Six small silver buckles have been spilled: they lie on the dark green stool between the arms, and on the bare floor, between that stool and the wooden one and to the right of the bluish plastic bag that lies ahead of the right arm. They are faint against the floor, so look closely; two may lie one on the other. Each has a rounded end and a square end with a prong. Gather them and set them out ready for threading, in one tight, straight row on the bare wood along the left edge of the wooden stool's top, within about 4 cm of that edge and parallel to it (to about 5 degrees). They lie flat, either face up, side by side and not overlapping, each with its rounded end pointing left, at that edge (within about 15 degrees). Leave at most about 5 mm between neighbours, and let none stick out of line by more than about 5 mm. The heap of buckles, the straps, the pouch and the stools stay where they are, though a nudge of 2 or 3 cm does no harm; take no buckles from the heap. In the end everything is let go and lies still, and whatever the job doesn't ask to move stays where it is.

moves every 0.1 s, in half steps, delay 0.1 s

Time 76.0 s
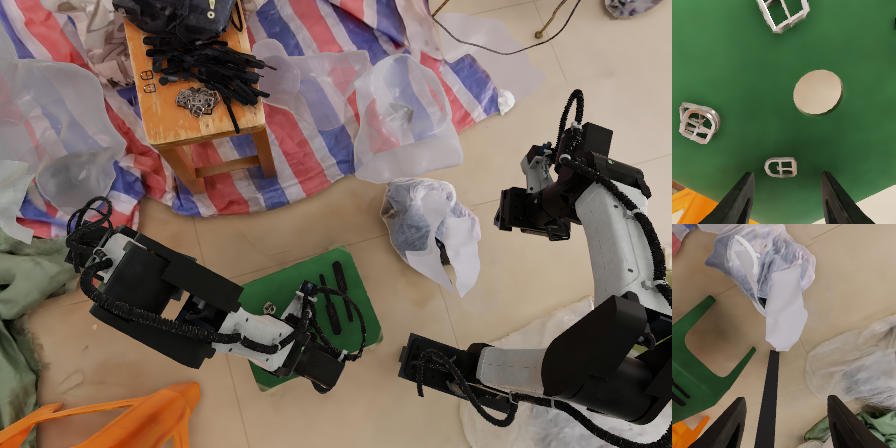C578 R595700293499600499599500486058 L495741242500600500592500460047

L491510512
L489510513
L489508513
L487508513
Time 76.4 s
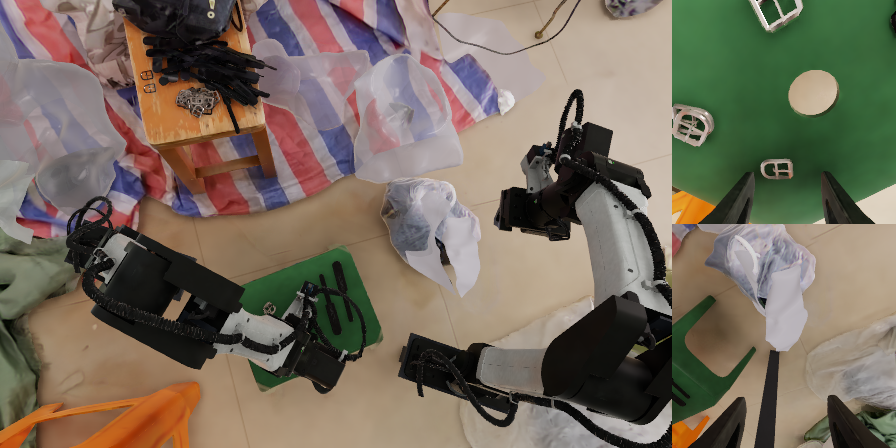C578 R595700293499600499599500486058 L495741241501600500592499460047

L486508511
L488506511
L496502506
L498500504
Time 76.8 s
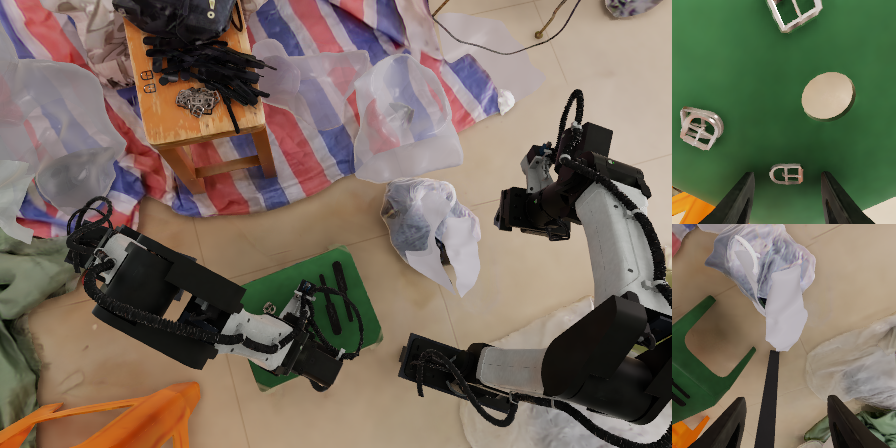C578 R595700293499600499599500486058 L493742242499600500592501460047

L500500504
L500500504
hold
hold
hold
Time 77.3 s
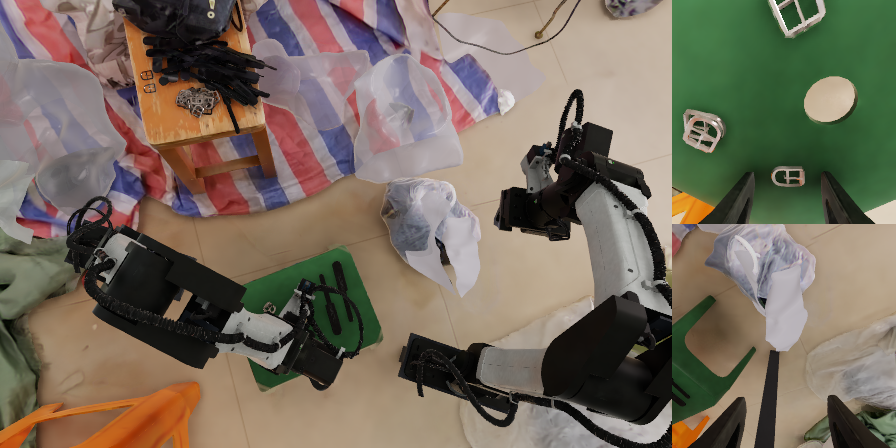C578 R595700293499600499599500486058 L493742243499600501592501461047

hold
L500502500
L500506500
L500504500500500500460
L500504500500500500460
L502502500498500500472
L502502500498500500478
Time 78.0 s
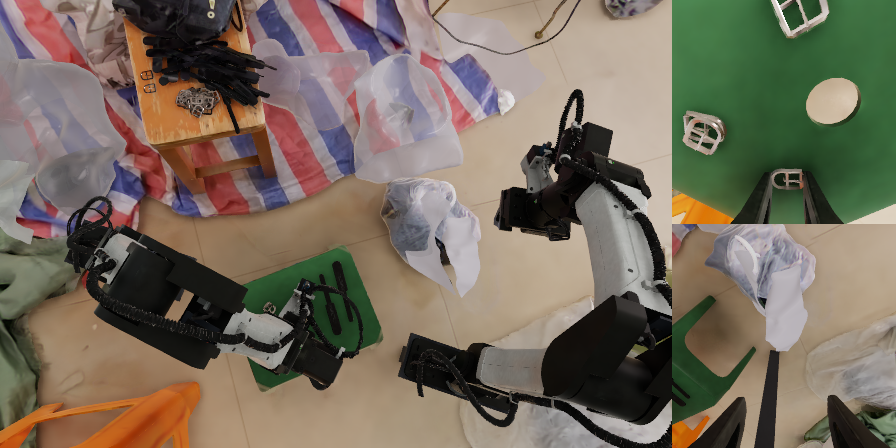C578 R595700293499600499599500486058 L493743243499600501592502461022

L500502498498500500478
L500502498500500500478
L500494496
L500486496
L499470512498496500490
L497454530500492500490
L491430564500488500490
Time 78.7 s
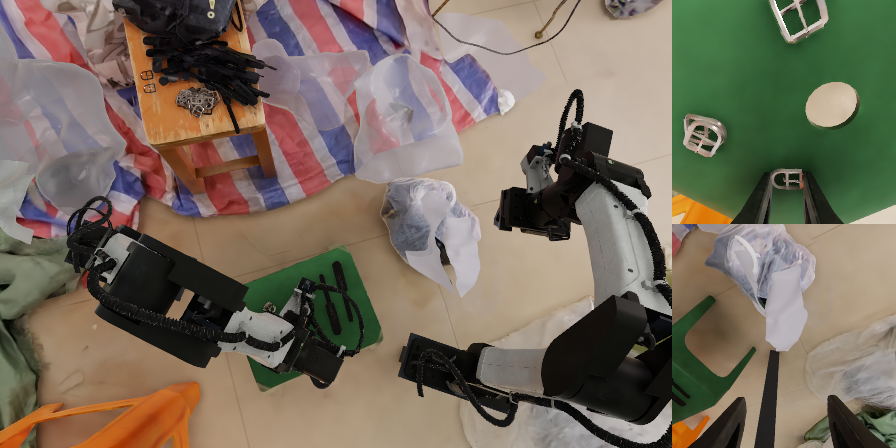C578 R595700293499600499599500486058 L493742244499600501592502462023

L488410589498486500490
L479400607498486500490
L469404614500488502490
L459420600500492506490
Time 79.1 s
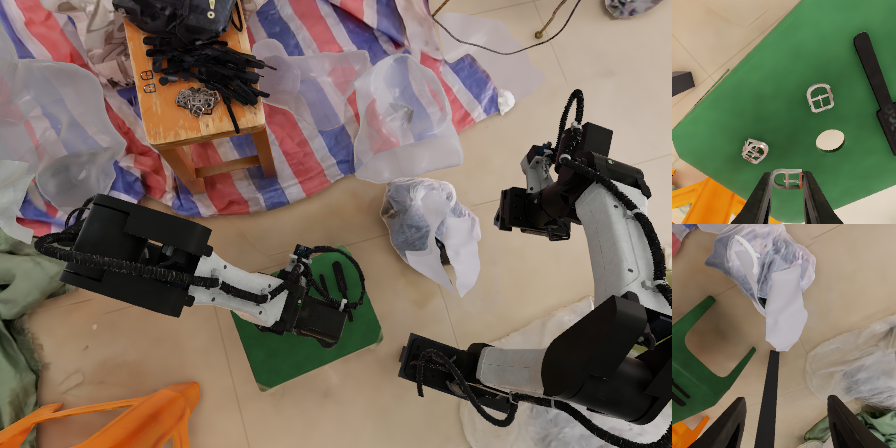C578 R595700293499600499599500486058 L494733256501600500596499471023

L454434584500496508490
L453442572500498508490
L460456548500500506490
L462454548500500504490
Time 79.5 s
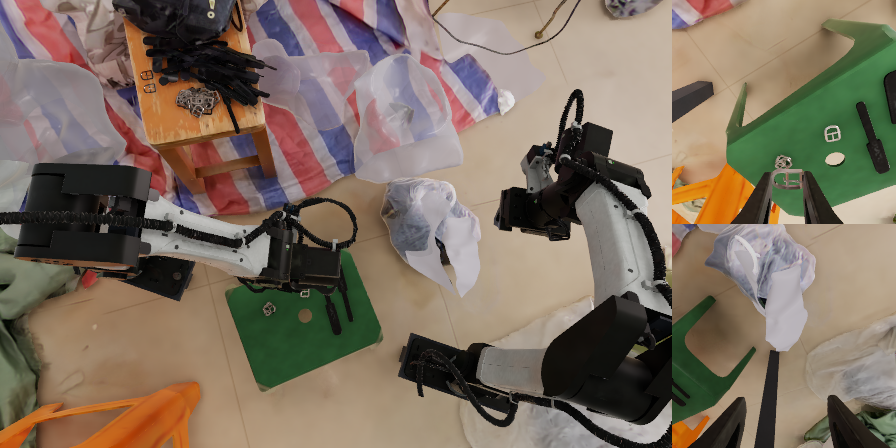C578 R595700293499600499599500486058 L490722274501600500598499479022

L460454554500498504490
L457448570498494504490
L464456552
L462458548498500504490
